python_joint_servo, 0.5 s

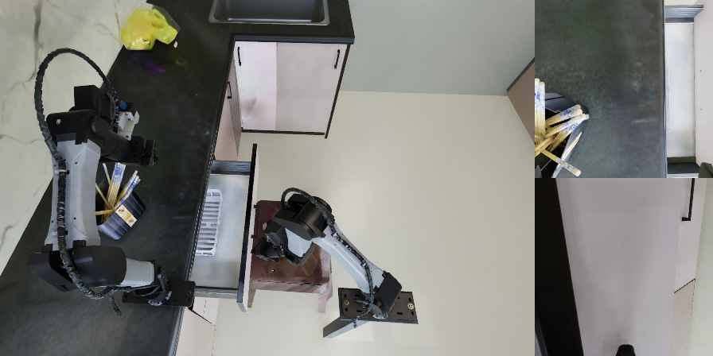R joints 54 154 51 57 -20 66, 198 64 -175, 11 73 -68, -3 -68 -73, 0. L joints 12 78 95 -83 5 12, 277 352 299, 42 0 -91, -1 -100 -1, 93. Camera -158 -16 907, 54 4 -84, 6 -100 -1
right.servo_j([0.947, 2.691, 0.885, 0.999, -0.342, 1.158])
right.gripper.move(0.000)
left.servo_j([0.207, 1.360, 1.663, -1.450, 0.089, 0.201])
left.gripper.move(0.093)

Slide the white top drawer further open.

right.servo_j([1.128, 2.748, 1.212, 0.799, -0.139, 1.283])
left.servo_j([-0.035, 1.393, 1.474, -1.248, 0.036, 0.307])
